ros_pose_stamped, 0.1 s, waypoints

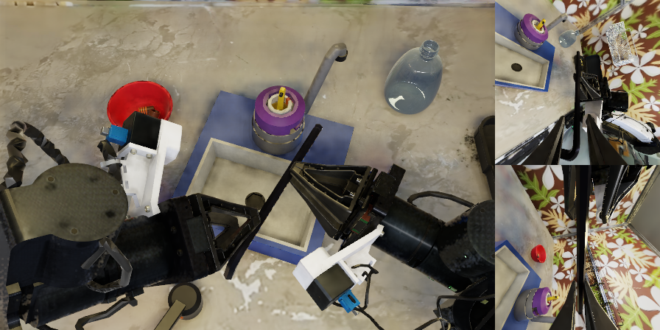R 239 -59 244, 50 86 10, 9 -17 98, 10. L 174 8 270, 44 -77 -46, -15 -57 81, 31. Camera 4 0 696, 48 0 -88, 0 -100 0
right_pose: {position: {x: 0.2388, y: -0.0588, z: 0.2441}, orientation: {x: 0.228, y: 0.630, z: 0.730, w: 0.133}}
right_gripper: {position: 0.0104}
left_pose: {position: {x: 0.1741, y: 0.0081, z: 0.2700}, orientation: {x: 0.854, y: 0.038, z: 0.237, w: 0.462}}
left_gripper: {position: 0.0309}

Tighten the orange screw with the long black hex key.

right_pose: {position: {x: 0.2387, y: -0.0592, z: 0.2408}, orientation: {x: 0.233, y: 0.635, z: 0.725, w: 0.131}}
right_gripper: {position: 0.0000}
left_pose: {position: {x: 0.1739, y: 0.0079, z: 0.2700}, orientation: {x: 0.853, y: 0.040, z: 0.237, w: 0.463}}
left_gripper: {position: 0.0300}
